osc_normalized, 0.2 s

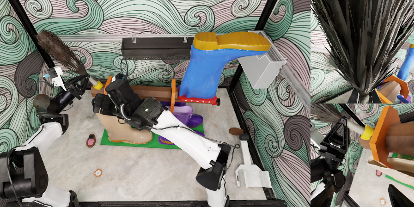R 302 141 377, 56 68 -47, 31 -70 -64, 86. L 428 235 404, 66 -67 34, -75 -57 34, 14. Camera -127 -56 888, 64 1 -77, 0 -100 -1

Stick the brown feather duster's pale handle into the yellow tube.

[0.000, 0.000, 0.000, 0.000, 0.000, 0.000, -0.87, 0.005, -0.014, -0.029, 0.000, 0.000, 0.000, 0.76]
